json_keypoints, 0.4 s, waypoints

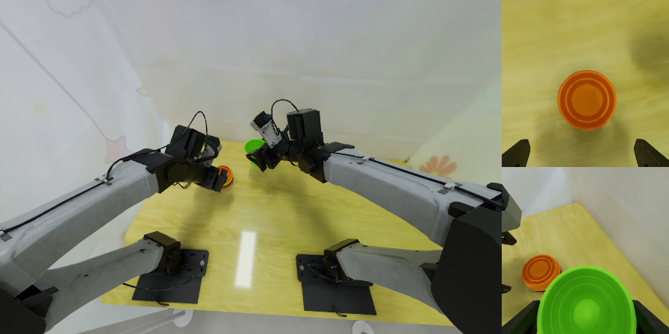R 314 -9 161, 50 70 -52, 81 -58 0, 80. L 249 138 96, 46 -18 -87, -36 -93 0, 92. Camera -45 -15 575, 57 5 -82, 5 -100 -3
{"right": {"points": [254.7, -92.5, 222.5, 273.7, 20.3, 160.7, 355.0, -37.6, 160.6]}, "left": {"points": [193.6, 160.1, 200.1, 228.9, 86.1, 96.1, 269.2, 190.7, 95.8]}}

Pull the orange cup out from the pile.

{"right": {"points": [254.5, -92.6, 222.4, 275.2, 18.9, 160.5, 353.1, -36.4, 160.5]}, "left": {"points": [204.0, 152.8, 176.4, 238.9, 79.0, 72.1, 279.1, 183.7, 71.8]}}
